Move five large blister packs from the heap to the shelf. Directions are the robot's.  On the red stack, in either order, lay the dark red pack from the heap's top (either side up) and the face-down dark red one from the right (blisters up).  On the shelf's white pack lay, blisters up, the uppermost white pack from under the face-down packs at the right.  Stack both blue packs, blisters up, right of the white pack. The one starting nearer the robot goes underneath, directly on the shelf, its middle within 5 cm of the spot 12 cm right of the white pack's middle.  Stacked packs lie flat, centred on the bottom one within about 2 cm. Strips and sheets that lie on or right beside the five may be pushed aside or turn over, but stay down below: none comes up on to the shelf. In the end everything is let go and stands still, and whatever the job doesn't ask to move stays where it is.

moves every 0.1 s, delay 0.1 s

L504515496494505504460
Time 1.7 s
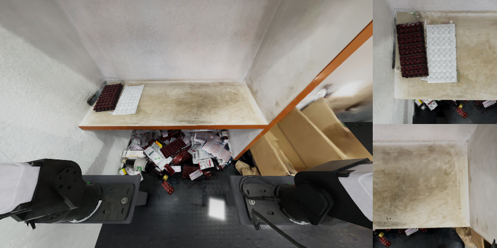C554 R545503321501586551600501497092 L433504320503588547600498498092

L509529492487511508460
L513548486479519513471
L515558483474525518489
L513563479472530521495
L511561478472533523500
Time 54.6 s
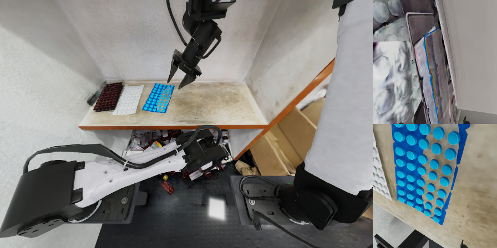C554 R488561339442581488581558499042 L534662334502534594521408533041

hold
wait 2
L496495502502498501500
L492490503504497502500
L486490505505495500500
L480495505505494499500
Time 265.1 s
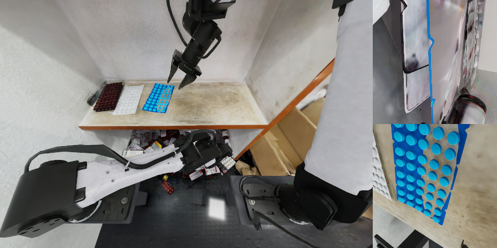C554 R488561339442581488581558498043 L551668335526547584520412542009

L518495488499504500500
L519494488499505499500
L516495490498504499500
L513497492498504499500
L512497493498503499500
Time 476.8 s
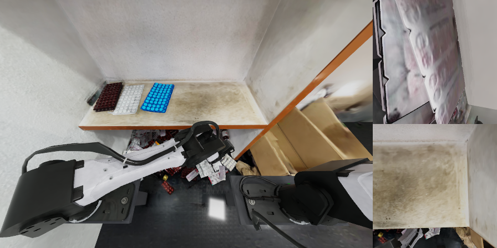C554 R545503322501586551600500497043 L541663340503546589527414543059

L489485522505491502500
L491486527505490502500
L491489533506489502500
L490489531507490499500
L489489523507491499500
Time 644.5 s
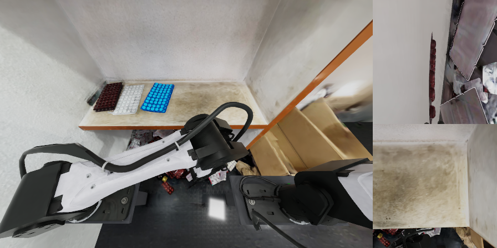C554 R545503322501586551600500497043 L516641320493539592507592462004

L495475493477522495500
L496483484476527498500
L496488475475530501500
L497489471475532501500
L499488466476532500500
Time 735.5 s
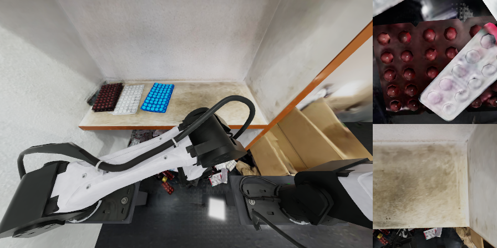C554 R545503322501586551600500497043 L505668279507599515591500458055

L532461517500484491500
L531466516500479491500
L529470515499476491500
L528475513499476491500
L526478513499477492500
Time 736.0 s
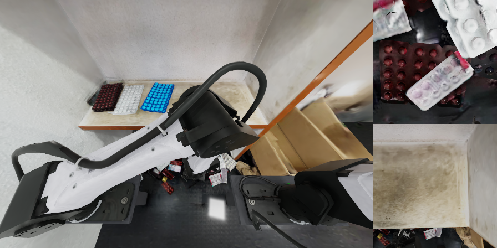C554 R545503322501586551600500497043 L512658282509598515597495476055

L528480513500480492500
L528481513501485491500
L528482513501487491500
L526483512501487492500
L526483513501487493500
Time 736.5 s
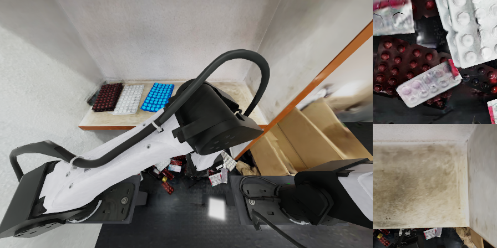C554 R545503322501586551600500497043 L515655284510598515599491495055

L527482513501487492500
L527482513502489492500
L524483512502492493500
L521484510502495494500
L519485509502496495500
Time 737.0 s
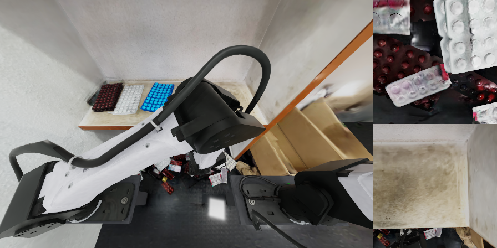C554 R545503322501586551600500497043 L518655285510598516599488506055

L519485510502497495500
L519485510502497495500
L520485510502498495500
L517487509502498495500
L510492505502499497500
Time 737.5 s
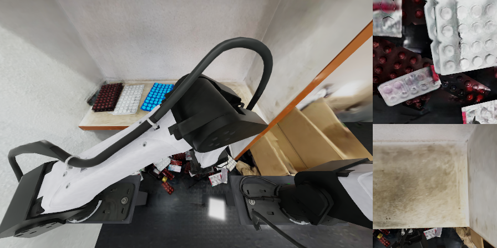C554 R545503322501586551600500497043 L521652286513598517599485508055

L501498501
L498501500
L497501500
L498501500
L497501500
L497501500
L497501499
L497501499
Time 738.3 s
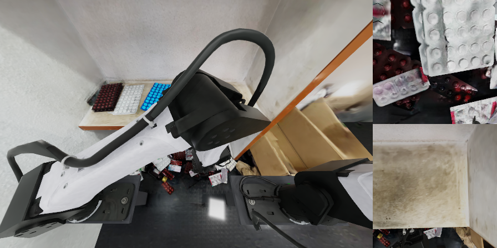C554 R545503322501586551600500497043 L523651287515597518598484509055

L497501499
L497501499
L498501499
L498501499
hold
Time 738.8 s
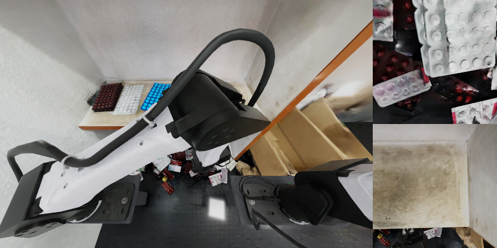C554 R545503322501586551600500497043 L523651287514597518598484509055

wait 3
L509506501500499502460
L519511502501498503460
L530517505502496502472
L530524502502495503490
L524530499501495504500
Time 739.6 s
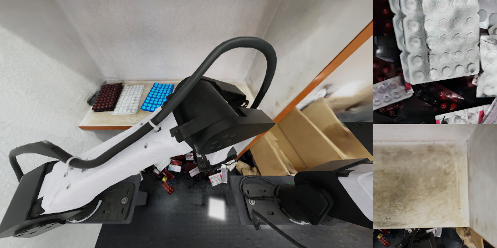C554 R545503322501586551600500497043 L530652290512597520598486511007

L521531500501495504500
L514524499501496502500
L509523499501497501500
L505524498501497502500
L503526497501498502500
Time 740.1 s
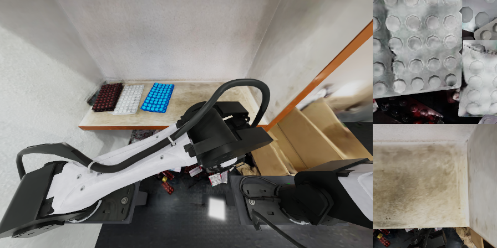C554 R545503322501586551600500497043 L538660291508597521598489515004

L499524495
L497521495
L496516496
L497516496
L497516496
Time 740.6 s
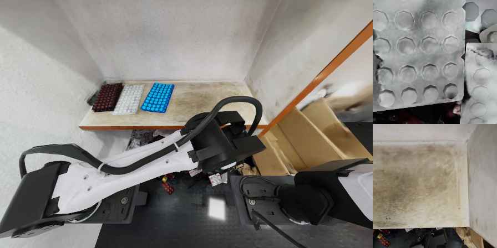C554 R545503322501586551600500497043 L540666291507597522598489516004

L496516496
L495517495
L495517495
L496516495
L495513495
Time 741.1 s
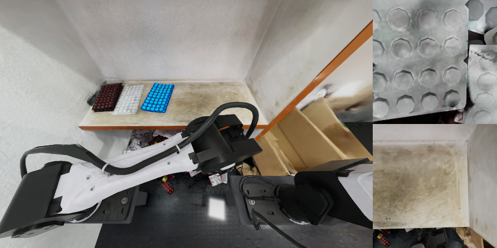C554 R545503322501586551600500497043 L540669291507597522598489516004

L496511495
L496509496
L496509496
L496509495
L496508496
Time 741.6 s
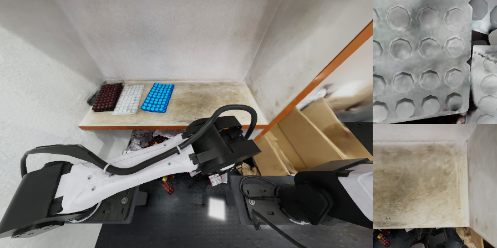C554 R545503322501586551600500497043 L539670291507597522598489516004

L497505497
L500502499
hold
hold
hold
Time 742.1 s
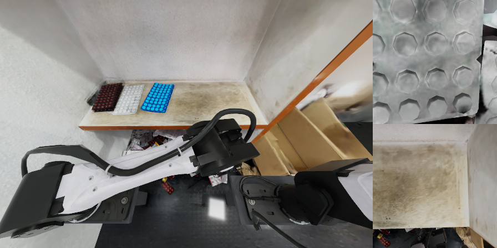C554 R545503322501586551600500497043 L539672290506597522598490516004

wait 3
L499500503
L499500507
L498500510
L498500512
L494500511500501501500
L490500511500502502500
L488500509500504502500
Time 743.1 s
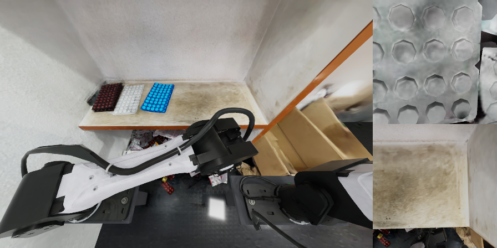C554 R545503322501586551600500497043 L539672291506597522598490516004

L485500508501504503500
L481500507501504504500
L478500508501504504500
L476500509501504505500
L474500510501504506500
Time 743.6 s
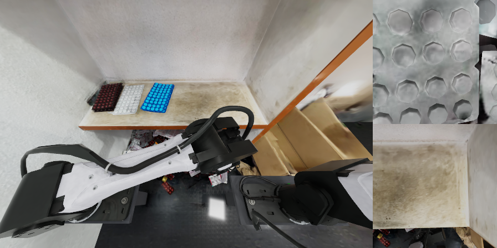C554 R545503322501586551600500497043 L538672292507597523599490511003

L474500510501504506500
L475500510501504506500
L478500509501503505500
L478499509501502505500
L478499509501502505500
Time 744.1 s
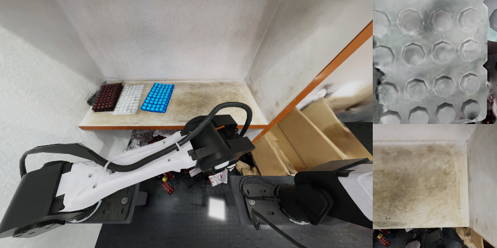C554 R545503322501586551600500497043 L534672293506597524600493506003

L479499509500502505500
L479499509500502505500
L478499509501503505500
L479499508501502505500
L482499507500502504500
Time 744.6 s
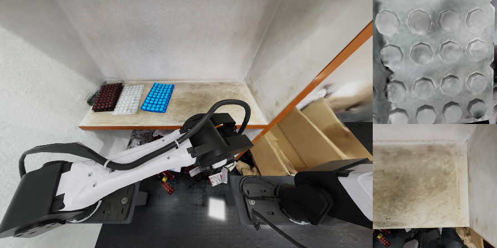C554 R545503322501586551600500497043 L531672294504597525600496503003

L485499506500501503500
L486499506
L486499506
L486499505500499503500
L490499505
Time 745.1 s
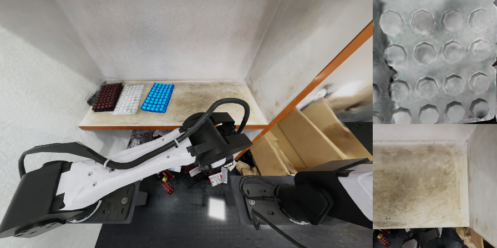C554 R545503322501586551600500497043 L529672295503597525600497501003

L492499504
L494499503
L495499503
L497499502
L499499501
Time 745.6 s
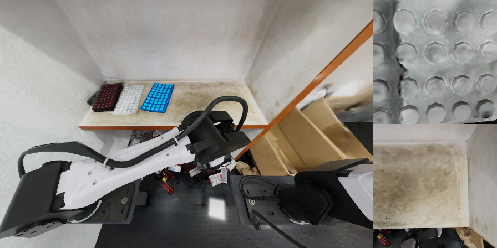C554 R545503322501586551600500497043 L527672296501597525600499502003

hold
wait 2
L501496496
L502493492
L500483491500501499500
L501473492501501496500
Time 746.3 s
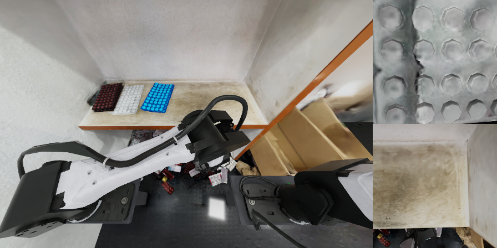C554 R545503322501586551600500497043 L523672295498597525600502502003

L500468494504502493500
L504467496506504489500
L498475495508505489500
L490483493508506491500
L484490492506506494500
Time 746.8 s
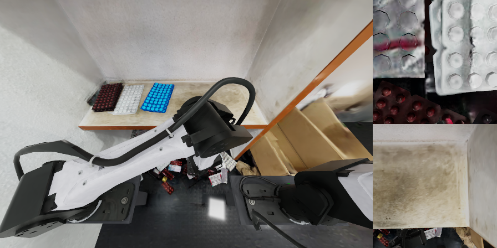C554 R545503322501586551600500497043 L513664292504595530600496501003

L483493494504505495500
L488499497503504496500
L490505498502504497500
L490509499501502498500
L489514497
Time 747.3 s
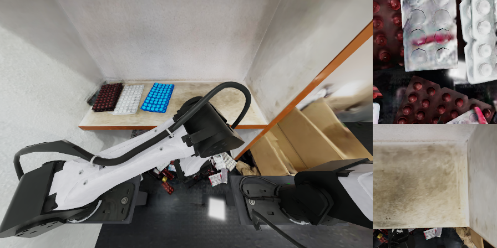C554 R545503322501586551600500497043 L505662290511593535599490496003

L493515496
L500513497
L506511500
L510510501500502497500
L512509502501501497500
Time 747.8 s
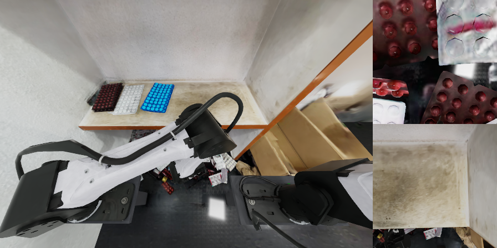C554 R545503322501586551600500497043 L499667289507594534600494496003

L511509501500501497500
L510510500500501497500
L508510499500501497500
L508508499
L509505500500501497500
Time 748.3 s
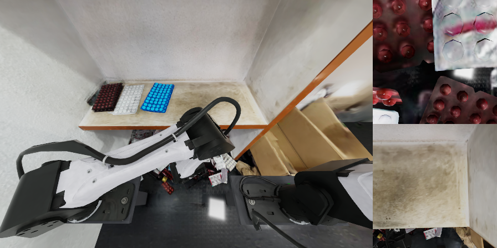C554 R545503322501586551600500497043 L499670289508594534600493496003

L511503501500501497500
L511502500500501497500
L510502500500501497500
L510502500500501497500
L508502499
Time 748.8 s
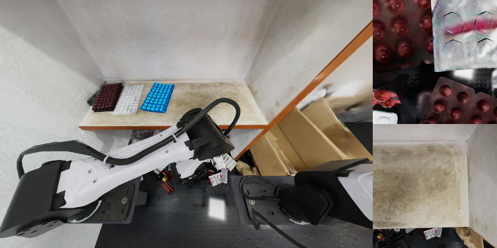C554 R545503322501586551600500497043 L500670289508594534600493496003

L506502498
L503502498
L502501498
L501501498
L502501498
L501501498
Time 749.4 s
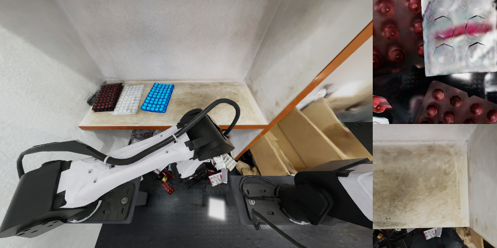C554 R545503322501586551600500497043 L501671290510593535600491495003

L501501498
L501501498
L501501498
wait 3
L499501496
L498502494498501500500
L496502491497500500500
L493502489495500500500
L492502486494500500500
L492502484492500500500
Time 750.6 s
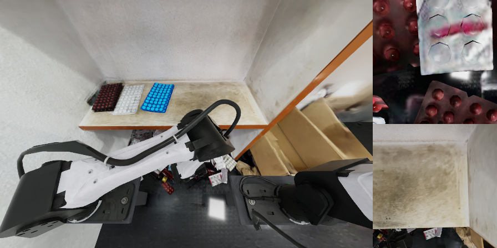C554 R545503322501586551600500497043 L502671289511593535599490495003

L491502485493500501500
L489502484492500501500
L488502481491500501500
L488502481491500501500
L487502480490500502500
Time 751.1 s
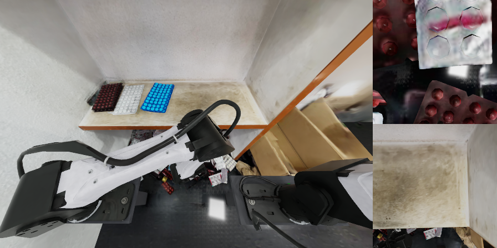C554 R545503322501586551600500497043 L502671288512594533599489495003

L487501480490500502500
L487501480490500502500
L487501481491500502500
L487501484492500502500
L488501485493500502500
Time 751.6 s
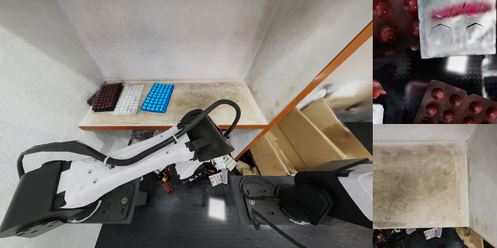C554 R545503322501586551600500497043 L502671287513595530599488495003

L488501485493500503500
L488501486493500503500
L488501486494500503500
L488501486494500503500
L488501486494500503500
L488501486494500503500
L488501487494500503500
L488501487494500503500
L488501487494500503500
L488501487494500503500
L488501487494500503500
L489491488494500503500
L490481489494500503500
L492471492495500503500
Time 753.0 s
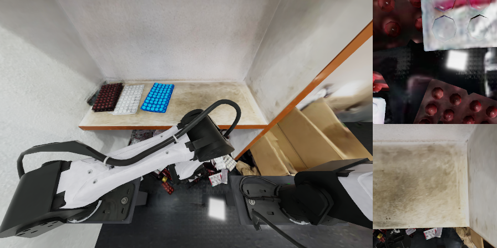C554 R545503322501586551600500497043 L500670284512596526599489495003

L504461503
L503451511499506502500
L491446513498512508500
L472440511494523515500
L463436510491531518500
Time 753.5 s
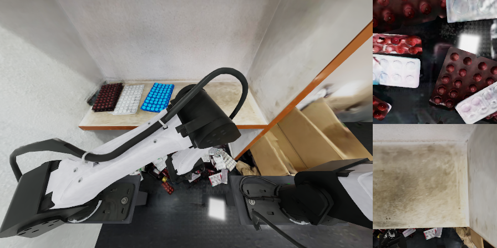C554 R545503322501586551600500497043 L494656281504599516599498489003

L465438508490537516500
L471442508490539513500
L476448505491541511500
L478451504491540510500
L482454504492539508500
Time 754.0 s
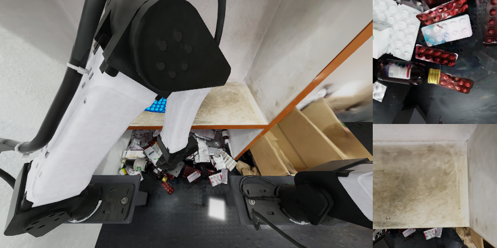C554 R545503322501586551600500497043 L479634280483599500584514448003

L484457506493537507500
L486459508494535507500
L486460510494533507500
L487460512494530506500
L489460514494528504500
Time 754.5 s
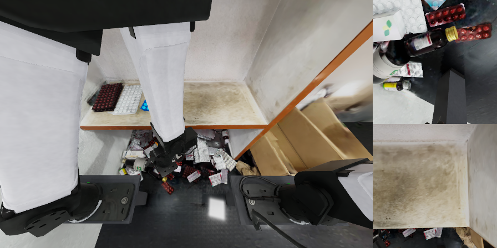C554 R545503322501586551600500497043 L472618278471596493553510416003

L491460517494525503500
L493459519495523502500
L495459521495520500500
L496458521495518499500
L495459522496515498500
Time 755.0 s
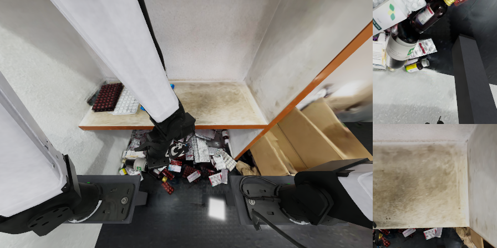C554 R545503322501586551600500497043 L468603280464592487528497404003

L495459523497512498500
L494459523499508497500
L494460524500505497500
L493460524502500496500
L492460525503497496500
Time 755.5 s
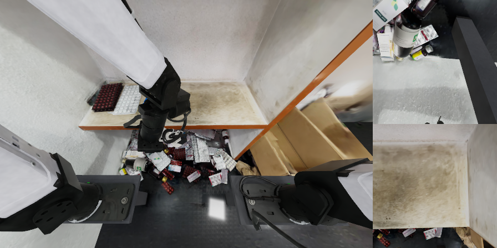C554 R545503322501586551600500497043 L465588285464591481519488403003

L490458525505493495500
L490457526507490495500
L489454527509486494500
L488452528510483494500
L484445530513477492500
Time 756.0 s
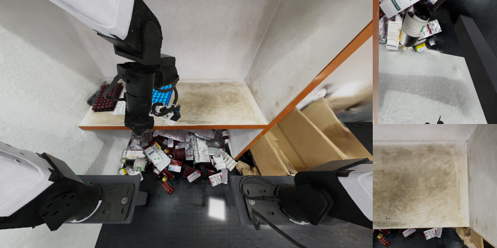C554 R545503322501586551600500497043 L462572294471593479532489406003

L481439532516472491500
L478431534520466489500
L475427534523462489500
L473425532525459488500
L471424528526458487500
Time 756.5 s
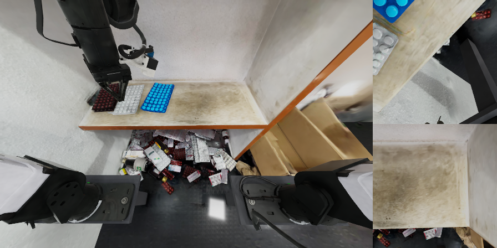C554 R545503322501586551600500497043 L454548308489599491566500425003

L469424524527458487500
L469423521528458486500
L469424516528461486500
L469426512528463486500
L474437506524469488500
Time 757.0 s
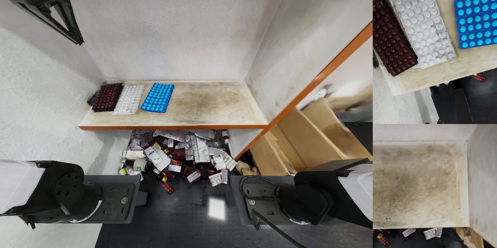C554 R545503322501586551600500497043 L442519321503597526595505470003

L479446502520475490500
L488465498513484493500
L493479495508490496500
L496488493504494498500
L496489492504495500500
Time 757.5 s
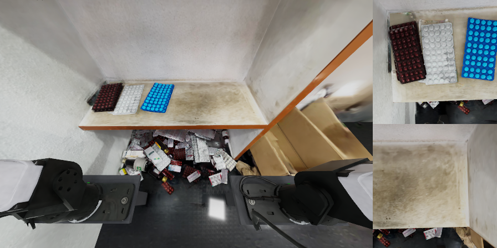C554 R545503322501586551600500497043 L436506324504590543600499493003

L495489492504496500500
L495489492504496501500
L496491493503497501500
L497494495
L497498497
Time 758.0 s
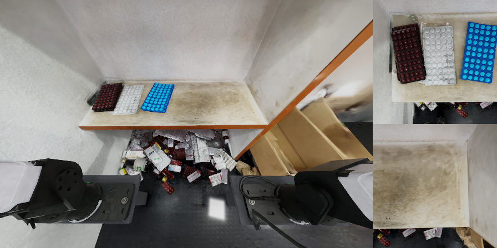C554 R545503322501586551600500497043 L436503323503589546600498496003

L498500499
hold
hold
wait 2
L499501500500500500540
L500500500500500500540
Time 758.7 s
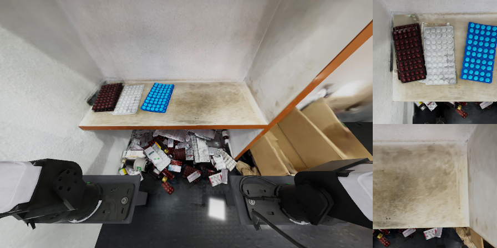C554 R545503322501586551600500497043 L436503322503589546600498497014

L500500500500500500540
L500501500500500500540
L500500500500500500537
L500500500500500500518
L500500500500500500505
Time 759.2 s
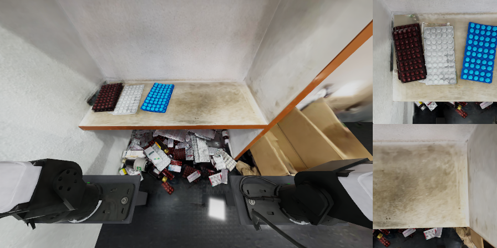C554 R545503322501586551600500497043 L435503322503589546600498497088

hold
hold
hold
hold
hold
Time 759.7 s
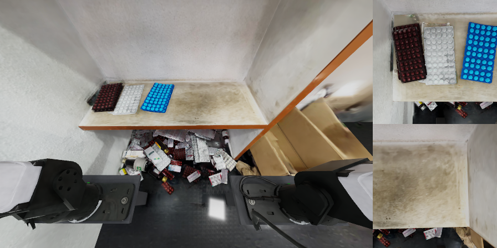C554 R545503322501586551600500497043 L435503322503589546600498497091

hold
hold
hold
hold
hold
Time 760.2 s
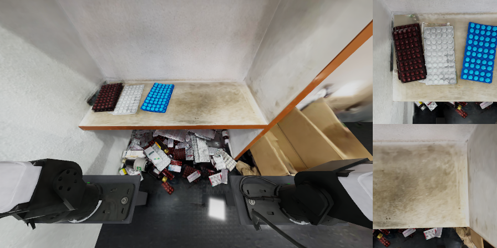C554 R545503322501586551600500497043 L435503322503589546600498497091

hold
hold
hold
hold
hold
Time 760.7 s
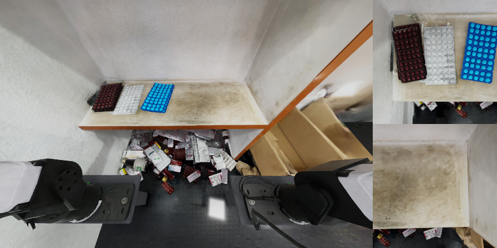C554 R545503322501586551600500497043 L435503322503589546600498497091

done
